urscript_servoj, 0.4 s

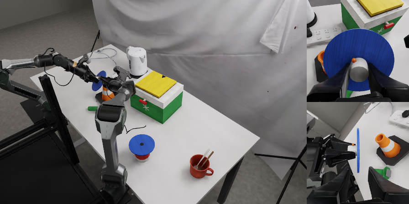R joints 22 97 -70 75 45 -46, 249 97 260, 3 90 -43, 62 -35 -70, 30. L joints -13 52 -39 -15 39 11, 241 203 235, 64 -33 -70, -34 -93 13, 30. Camera -230 -798 1037, 49 55 -68, 75 -67 0
servoj([0.3924, 1.6935, -1.2175, 1.3172, 0.7799, -0.7977]) # right
rq_move(177) # right
servoj([-0.2239, 0.9074, -0.6814, -0.2647, 0.6772, 0.1928]) # left
rq_move(179) # left

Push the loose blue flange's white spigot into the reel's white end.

servoj([0.3908, 1.6935, -1.2170, 1.3187, 0.7847, -0.8005]) # right
rq_move(179) # right
servoj([-0.2604, 0.9101, -0.6727, -0.2744, 0.6586, 0.1994]) # left
rq_move(210) # left
